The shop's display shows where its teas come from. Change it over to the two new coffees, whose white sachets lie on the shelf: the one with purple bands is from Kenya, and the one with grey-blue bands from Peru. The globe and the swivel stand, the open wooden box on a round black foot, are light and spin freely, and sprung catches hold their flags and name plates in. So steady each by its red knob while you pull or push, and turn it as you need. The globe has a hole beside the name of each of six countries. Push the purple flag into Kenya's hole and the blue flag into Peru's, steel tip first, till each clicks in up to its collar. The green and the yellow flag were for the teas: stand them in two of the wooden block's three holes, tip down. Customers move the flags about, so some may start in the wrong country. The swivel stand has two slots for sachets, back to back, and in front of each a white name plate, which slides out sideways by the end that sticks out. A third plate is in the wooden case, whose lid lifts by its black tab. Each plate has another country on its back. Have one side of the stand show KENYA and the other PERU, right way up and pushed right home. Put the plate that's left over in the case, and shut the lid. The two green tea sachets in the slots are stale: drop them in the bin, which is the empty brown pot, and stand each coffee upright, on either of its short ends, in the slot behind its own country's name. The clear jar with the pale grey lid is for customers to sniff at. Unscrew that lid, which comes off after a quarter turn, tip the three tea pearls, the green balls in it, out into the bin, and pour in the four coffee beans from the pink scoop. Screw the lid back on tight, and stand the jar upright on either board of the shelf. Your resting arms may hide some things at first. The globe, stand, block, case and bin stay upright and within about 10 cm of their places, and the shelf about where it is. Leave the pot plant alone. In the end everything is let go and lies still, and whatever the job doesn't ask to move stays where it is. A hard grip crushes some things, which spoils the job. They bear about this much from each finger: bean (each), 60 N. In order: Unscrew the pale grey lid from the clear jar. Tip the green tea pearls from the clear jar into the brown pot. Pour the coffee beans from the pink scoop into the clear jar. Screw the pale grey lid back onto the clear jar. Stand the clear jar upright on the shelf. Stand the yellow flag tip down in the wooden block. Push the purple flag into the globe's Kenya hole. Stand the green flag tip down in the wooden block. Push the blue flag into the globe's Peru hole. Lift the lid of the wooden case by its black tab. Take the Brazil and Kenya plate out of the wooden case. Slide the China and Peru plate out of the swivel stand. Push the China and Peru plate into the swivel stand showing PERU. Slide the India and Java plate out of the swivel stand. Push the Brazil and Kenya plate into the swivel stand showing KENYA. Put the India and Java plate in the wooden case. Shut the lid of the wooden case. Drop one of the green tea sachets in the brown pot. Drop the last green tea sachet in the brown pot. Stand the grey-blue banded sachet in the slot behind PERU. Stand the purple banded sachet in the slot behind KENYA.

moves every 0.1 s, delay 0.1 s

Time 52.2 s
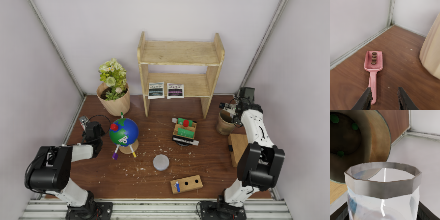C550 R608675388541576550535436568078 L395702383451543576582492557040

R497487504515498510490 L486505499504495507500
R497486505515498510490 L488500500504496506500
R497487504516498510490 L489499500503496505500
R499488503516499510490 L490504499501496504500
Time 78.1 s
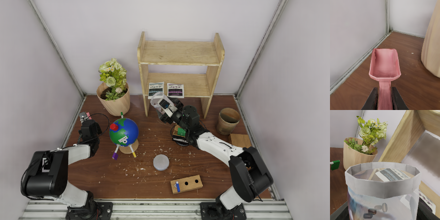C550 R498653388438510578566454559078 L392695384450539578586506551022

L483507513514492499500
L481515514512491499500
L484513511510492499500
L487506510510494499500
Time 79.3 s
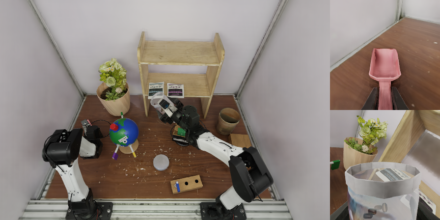C550 R498654388438511578566454559078 L385716388444539573580504559022

L497497504506497500500
L497500503504497500500
L497502502503498499500
L498502502503498499500
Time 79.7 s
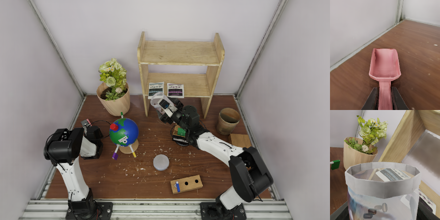C550 R498654388438511578566454559078 L384716389444537574580503560022

L498502501502498499500
L498502501
L498502500
L498501500
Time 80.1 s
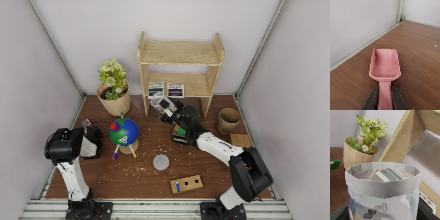C550 R498654388438511578566454559078 L384716389443536574580502560022

L498501500
L499502500
L499501500
hold
hold
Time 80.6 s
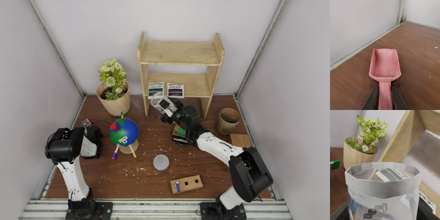C550 R498654388438511578566454559078 L384716389443536574579501561022

hold
L500501499500500500518
L500501499500500501518
L500500500500500501512
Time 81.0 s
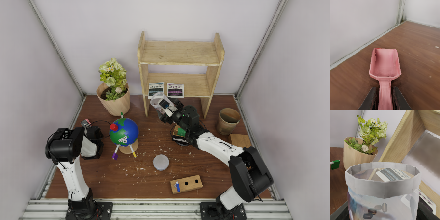C550 R498654388438511578566454559078 L384717389443537573579501561033

L500496501
L500494501
L500494501
L505493495500500500500
L509491489498501500500
L516483479493504502500
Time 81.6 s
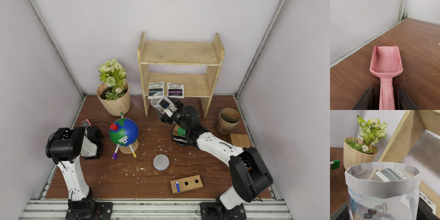C550 R498654388438511578566454559078 L384718388442538572579502562039

L522474474490507503500
L519476478488508503500
L512484483485509504500
L507498485482509504500
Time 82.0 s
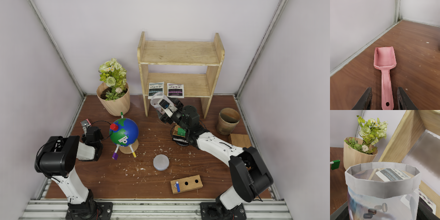C550 R498654388438511578566454559078 L389708382445540573582507557039

L508503486480510504500
L510495486479514504500
L512485486479517504500
L514477487479519503500
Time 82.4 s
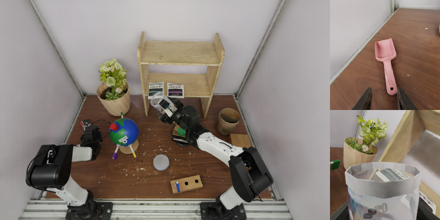C550 R498654388438511578566454559078 L391707377449550570585520548039

L516477486478521502500
L518482482476522501500
L519485477475523500500
L521485474475524499500
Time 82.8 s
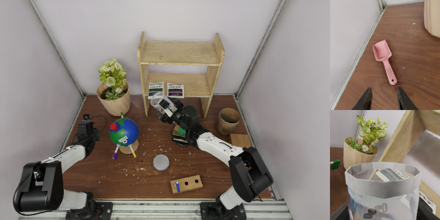C550 R498654388438511578566454559078 L393697374459560569591529529039

L523482473476524497500
L525480472477524496500
L526480470477524495500
L528479466478524494500
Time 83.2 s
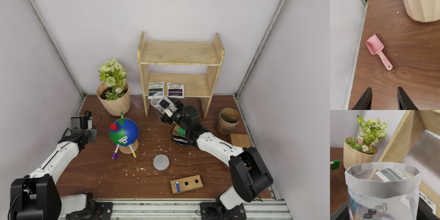C550 R498654388438511578566454559078 L398689369472573562595532505039

L529479464478524492500
L532477461478523491500
L535475460478522489500
L539475457477519488540
